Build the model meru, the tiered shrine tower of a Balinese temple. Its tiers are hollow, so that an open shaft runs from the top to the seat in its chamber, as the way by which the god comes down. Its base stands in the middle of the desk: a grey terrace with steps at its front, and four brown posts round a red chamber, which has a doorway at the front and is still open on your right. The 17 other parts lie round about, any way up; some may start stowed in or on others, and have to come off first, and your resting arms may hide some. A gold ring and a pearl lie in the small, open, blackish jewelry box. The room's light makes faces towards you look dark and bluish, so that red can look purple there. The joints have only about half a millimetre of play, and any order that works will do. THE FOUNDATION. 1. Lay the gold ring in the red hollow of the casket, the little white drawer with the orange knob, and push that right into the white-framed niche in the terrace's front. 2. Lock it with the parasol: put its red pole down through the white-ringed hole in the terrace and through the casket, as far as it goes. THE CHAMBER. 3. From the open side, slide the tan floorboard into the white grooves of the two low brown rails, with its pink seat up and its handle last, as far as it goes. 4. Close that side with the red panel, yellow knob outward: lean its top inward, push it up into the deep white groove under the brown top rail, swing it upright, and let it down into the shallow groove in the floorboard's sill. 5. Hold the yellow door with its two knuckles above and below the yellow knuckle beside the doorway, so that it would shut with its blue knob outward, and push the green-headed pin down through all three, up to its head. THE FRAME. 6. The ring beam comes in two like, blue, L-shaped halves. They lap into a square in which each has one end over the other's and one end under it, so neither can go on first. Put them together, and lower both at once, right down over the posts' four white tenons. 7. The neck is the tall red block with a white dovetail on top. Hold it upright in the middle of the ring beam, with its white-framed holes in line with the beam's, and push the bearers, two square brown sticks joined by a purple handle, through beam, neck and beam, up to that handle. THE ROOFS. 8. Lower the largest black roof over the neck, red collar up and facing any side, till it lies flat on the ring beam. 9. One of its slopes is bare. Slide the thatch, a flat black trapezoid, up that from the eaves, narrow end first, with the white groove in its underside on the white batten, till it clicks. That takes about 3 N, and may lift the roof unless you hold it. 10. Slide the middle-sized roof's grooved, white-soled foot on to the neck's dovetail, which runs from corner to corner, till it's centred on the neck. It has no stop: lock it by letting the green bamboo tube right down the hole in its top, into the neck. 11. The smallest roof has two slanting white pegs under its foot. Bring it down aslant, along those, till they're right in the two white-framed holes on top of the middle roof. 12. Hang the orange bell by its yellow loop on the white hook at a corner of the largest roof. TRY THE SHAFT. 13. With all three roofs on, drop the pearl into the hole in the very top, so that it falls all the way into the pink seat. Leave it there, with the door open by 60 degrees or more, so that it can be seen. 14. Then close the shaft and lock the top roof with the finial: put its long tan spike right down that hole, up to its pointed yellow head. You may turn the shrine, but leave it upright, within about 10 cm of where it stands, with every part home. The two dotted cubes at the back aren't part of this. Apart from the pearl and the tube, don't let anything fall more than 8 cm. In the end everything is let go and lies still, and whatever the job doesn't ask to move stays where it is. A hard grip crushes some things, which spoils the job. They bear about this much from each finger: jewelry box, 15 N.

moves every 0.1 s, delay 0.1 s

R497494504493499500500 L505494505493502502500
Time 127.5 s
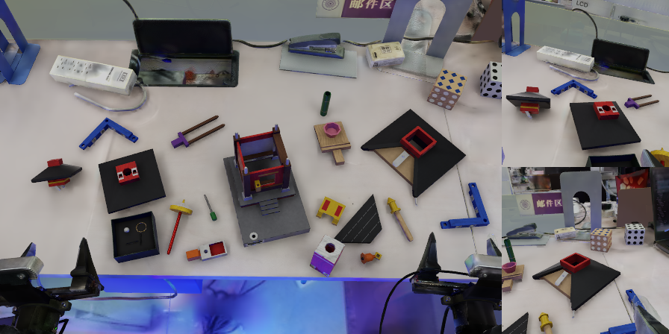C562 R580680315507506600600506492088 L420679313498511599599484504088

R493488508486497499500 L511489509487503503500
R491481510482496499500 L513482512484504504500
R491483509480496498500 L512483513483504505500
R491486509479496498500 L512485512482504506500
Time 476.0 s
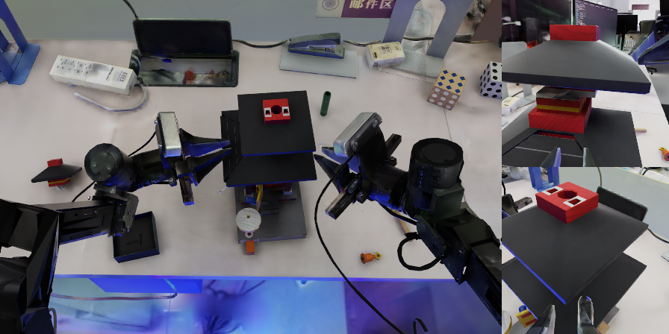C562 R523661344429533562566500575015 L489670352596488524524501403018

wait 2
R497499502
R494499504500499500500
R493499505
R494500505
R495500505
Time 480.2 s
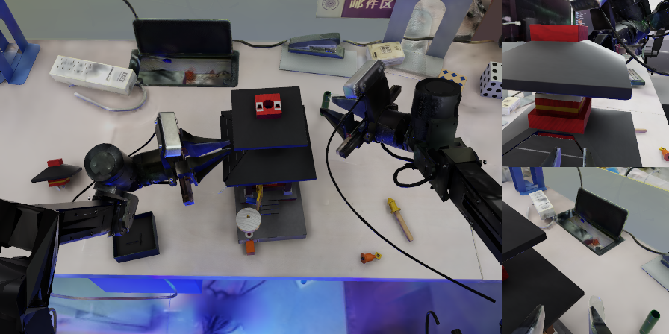C562 R530669374426532559563502578032 L489670352596488524524501403018

R509519525503497501500
R510520524503497501506
R512520524503497501506
R512521523503497501500
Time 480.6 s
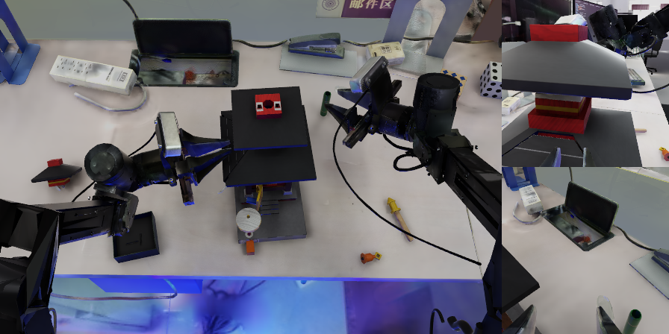C562 R535678383425530558562503579041 L489670352596488524524501403018

R512523520504497501500
R512524519504497501500
R513524518503497501500
R511522516503498500500
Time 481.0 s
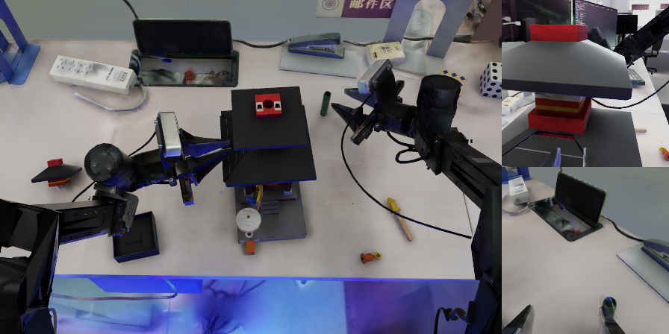C562 R540689391423528558561502579041 L489670352596488524524501403018

R509520513503498500500
R506517511503498501500
R505513509503497501500
R504510507503498501500
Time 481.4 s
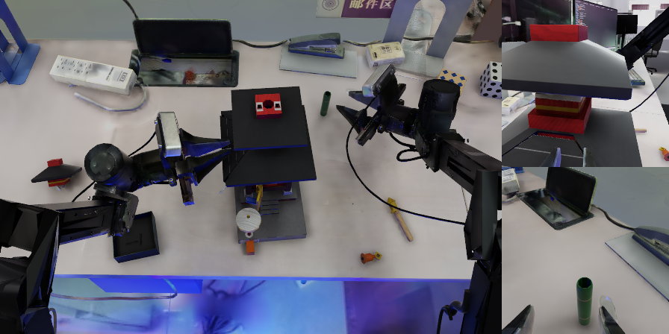C562 R544697396423527558560502580041 L489670352596488524524501403018

R502504503
R498502503
R495502504
R495504505
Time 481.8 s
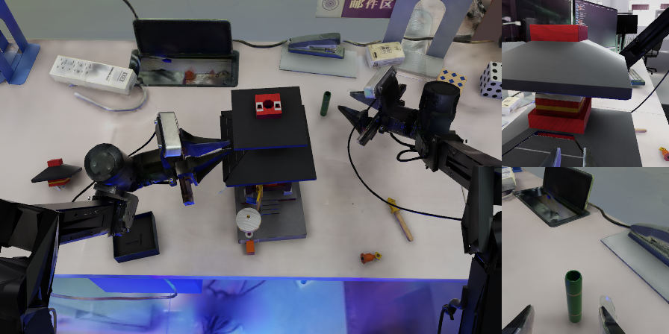C562 R544699398423526558560500580041 L489670352596488524524501403018

R494504505
R494504505
R495504505
R496503504
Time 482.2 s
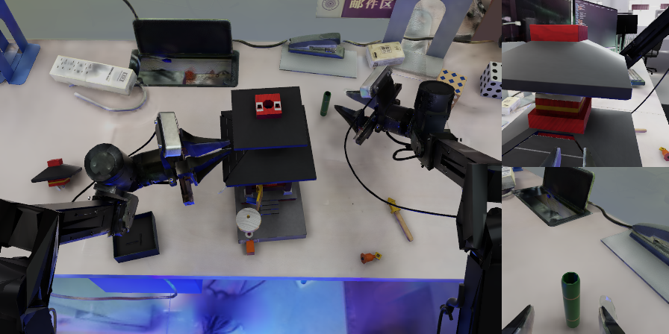C562 R542701399422526557559500581041 L489670352596488524524501403018

R498501503
R499499502
hold
hold
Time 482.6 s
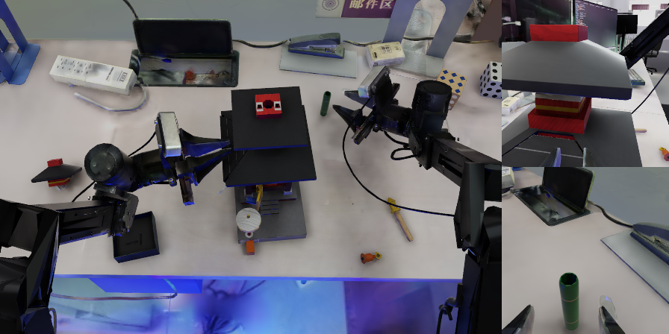C562 R542701400422526557559500581041 L489670352596488524524501403018

hold
R494502504
R489503506
R489503505500499501500
R492502505
R494501505
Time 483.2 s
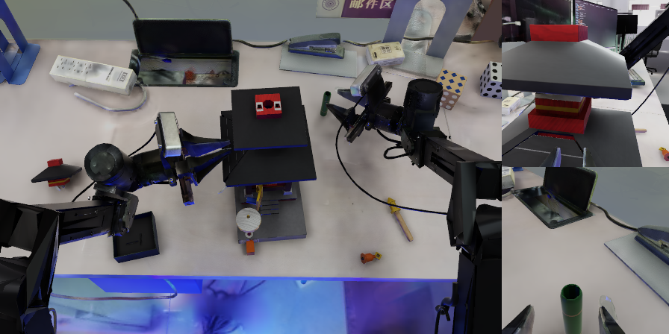C562 R538702402421525557559500581041 L489670352596488524524501403018

R494502505
R494502504
R494502504
R494501505
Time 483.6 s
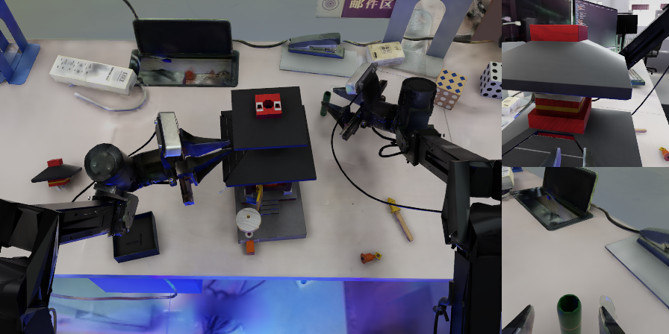C562 R536703403421525557558500581041 L489670352596488524524501403018

R496501503
R498501501
hold
R500500501500500500466
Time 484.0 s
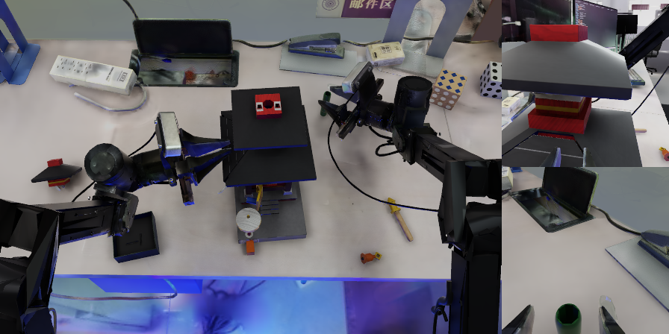C562 R535703404421525557558500581041 L489670352596488524524501403018

R500500500500500500466
R500501500499500500479
R500501500499500500493
R500501500499500500493
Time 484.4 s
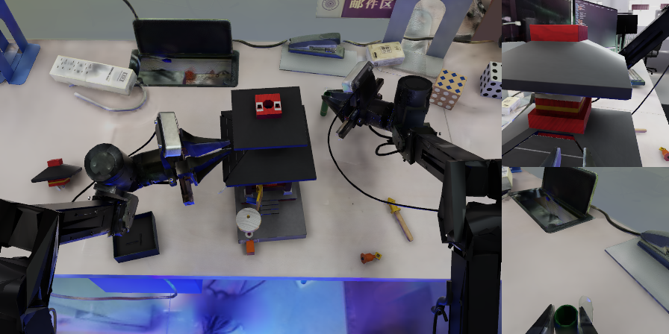C562 R535703404421525557558500581015 L489670352596488524524501403018

R500501500500500500493
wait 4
R500488500 L492489499500498499500
R500476500 L483477498500496499500
R499456499 L487463499500489499500
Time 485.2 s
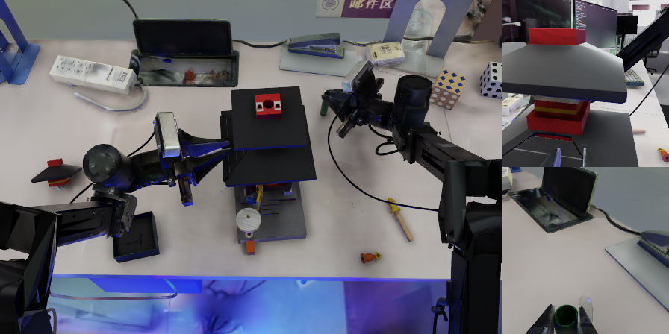C562 R535702404421526556558502581015 L486666351596487526526502403018

R497438500 L496458502499484499500
R493440498 L501469502498484500500
R490453495500501500490 L500482503498487501500
R489462494 L498489503497489501500
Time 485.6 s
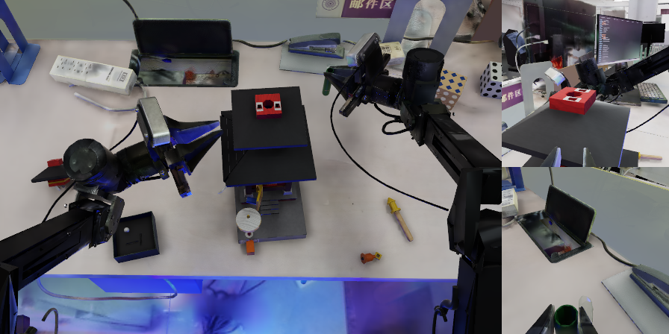C562 R533682404422525557559500581015 L486652351590487542542501409018

R492473496 L498493502499492501500
R491470495 L499498501499496501500
R488467492500501499490 L499502501
R484460490
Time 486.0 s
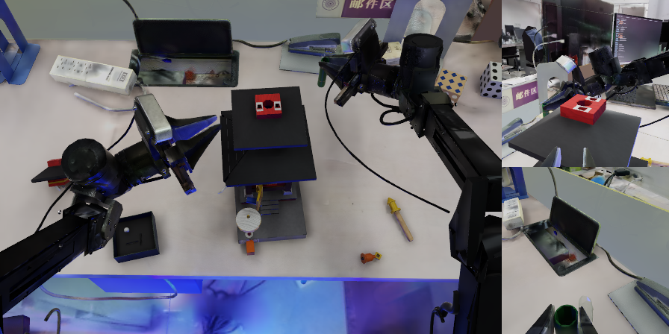C562 R529673403422526557560501580015 L485650351587488548548500412018

R488468493
R489472492
R488472489499502500490
R484462486
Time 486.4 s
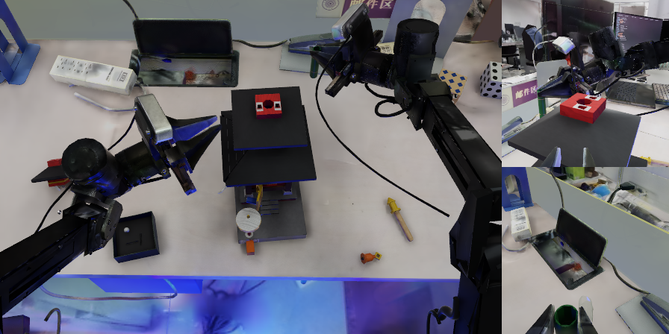C562 R524663400423527558560501580015 L485650351587488548548500412018

R487468489
R490472488501501500490
R489473486
R484464482501502500490
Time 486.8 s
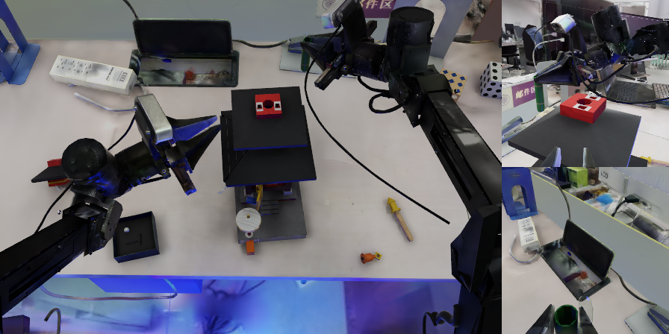C562 R519654395424528558561501579015 L485650351587488548548500412018

R488470486
R490473485
R491474483500502500490
R486466478
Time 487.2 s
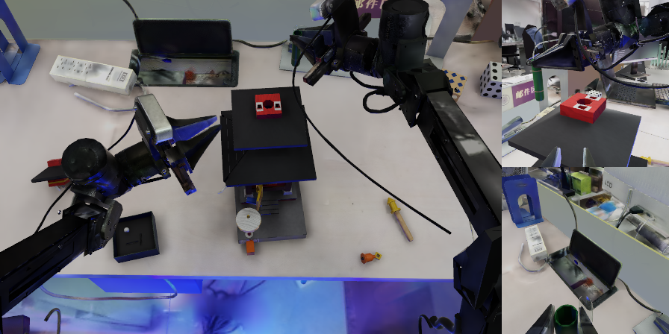C562 R514645390424528559562500579015 L485650351587488548548500412018

R490471484
R493475483501502500490
R493476480
R489469474
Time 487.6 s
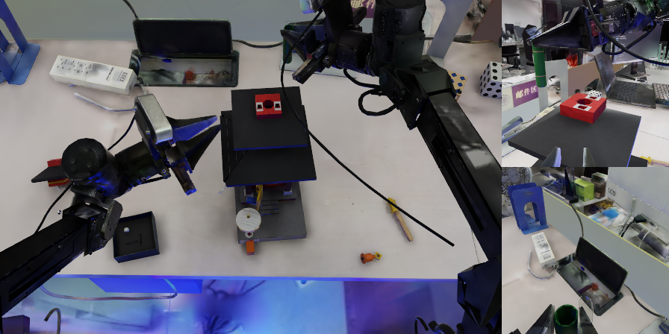C562 R509635383425528561563500578015 L485650351587488548548500412018

R492475481
R495478481501502501490
R495478476500503501490
R492473469
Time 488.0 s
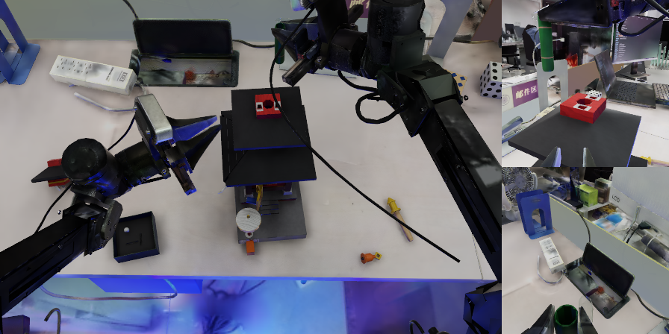C562 R506627375426527562564500577015 L485650351587488548548500412018

R495479478
R497496480500502501490
R498507478
R496503476
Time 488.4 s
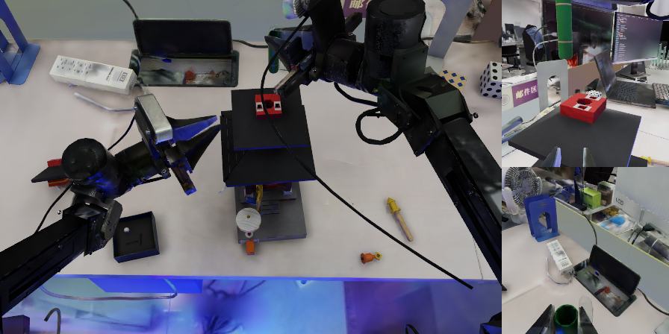C562 R503626366427528562565501576015 L485650351587488548548500412018

R497496481503501502490
R500500491503502502490
R501504497502501502490
R501505500
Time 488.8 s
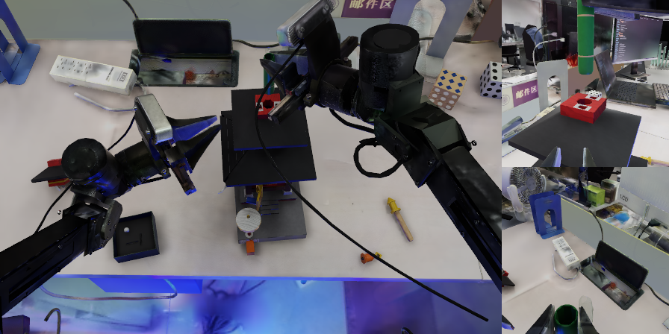C562 R502628361427527563565501576015 L485650351587488548548500412018

R501502499
R501500499
R501500499
R501501499
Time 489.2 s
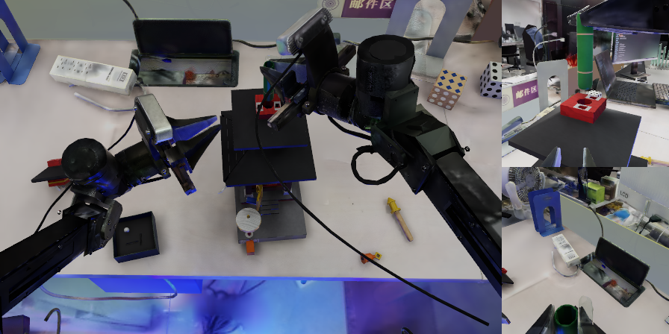C562 R502631361427526563565501576015 L485650351587488548548500412018

R501500498
R501497498
R501494499
R501493499
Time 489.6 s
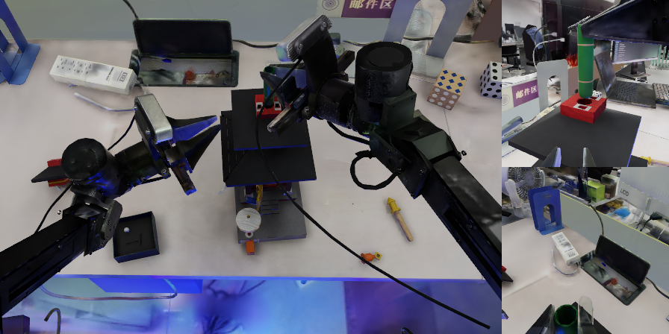C562 R502633361427526563565501576015 L485650351587488548548500412018

R501494499
R501494499
R501494499
R501495499
R501498500
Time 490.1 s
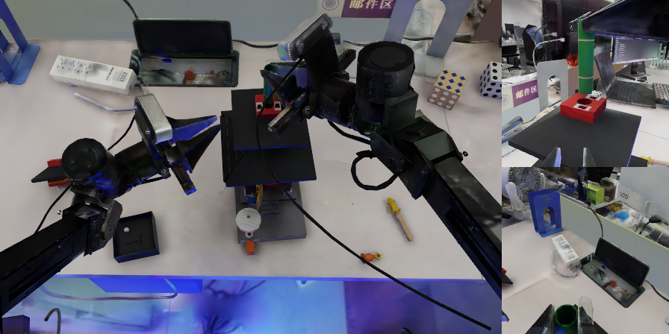C562 R502632361427525563565500576015 L485650351587488548548500412018

hold
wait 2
R500502500501501500490
R500504500
R500505500502503501490
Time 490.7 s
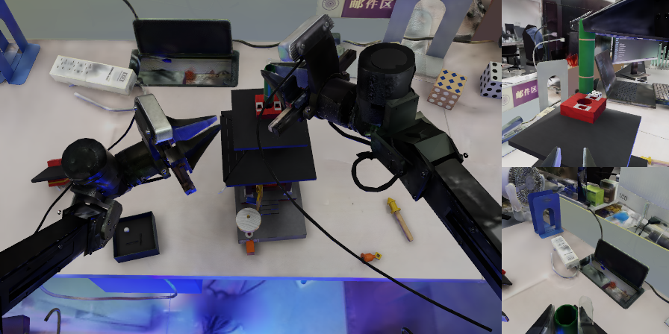C562 R503632361427524564566500575015 L485650351587488548548500412018

R500505500502503501490
hold
hold
hold
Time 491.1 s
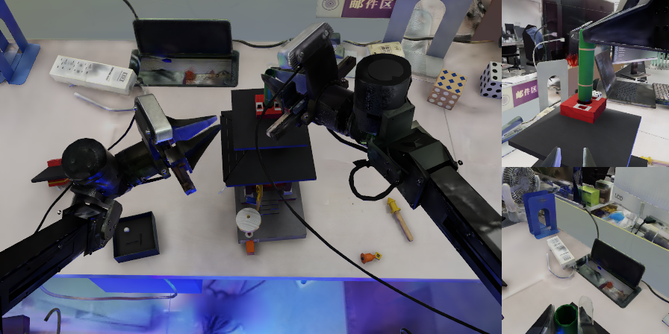C562 R503634361429523566568499574015 L485650351587488548548500412018

hold
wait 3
R500500500499501500490
hold
R500501500499502501490
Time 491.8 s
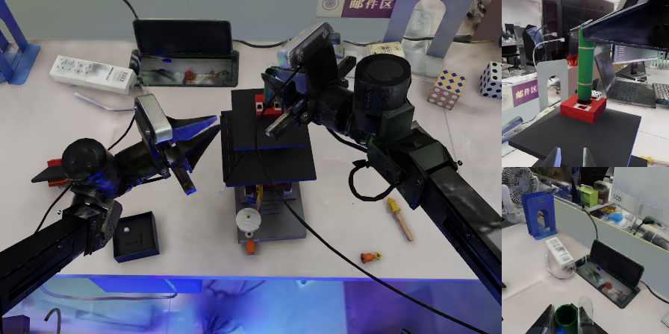C562 R503634361429523567568500573015 L485650351587488548548500412018

R500503500
R499505500
R499506501
R500506501
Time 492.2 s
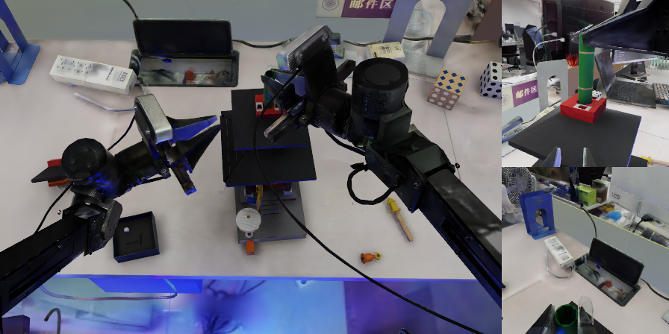C562 R503635361430523567569501572015 L485650351587488548548500412018

R500506501
R500506500
R500503500
hold
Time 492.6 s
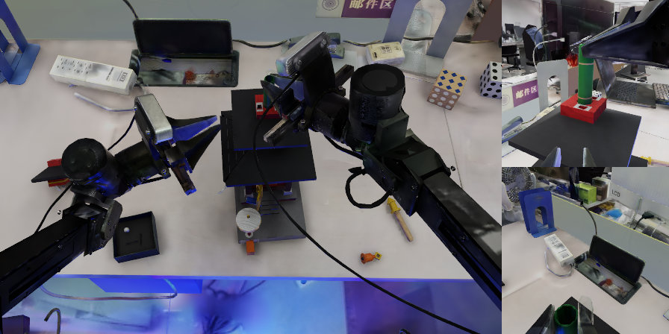C562 R503638361430523567569501572015 L485650351587488548548500412018

hold
hold
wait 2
R500506501
R500512501
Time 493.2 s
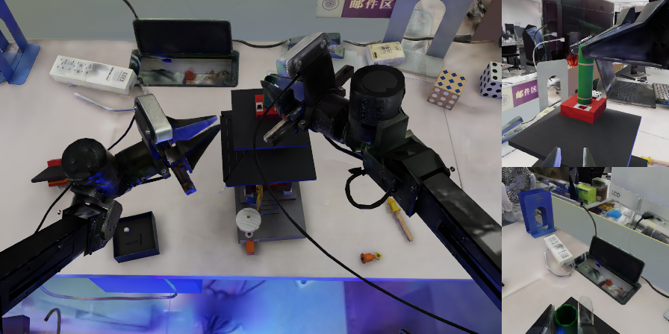C562 R503638361430523568570500572015 L485650351587488548548500412018

R500516501
R500515501500501500490
R500509501
R500508501
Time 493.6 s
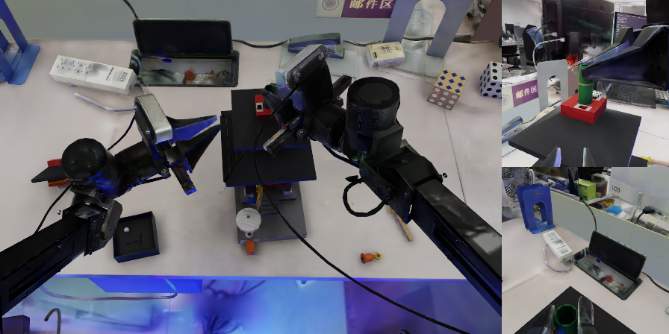C562 R503644361430523568570501571015 L485650351587488548548500412017

R500508501
R500510501499501501490
R500511501
R499513501
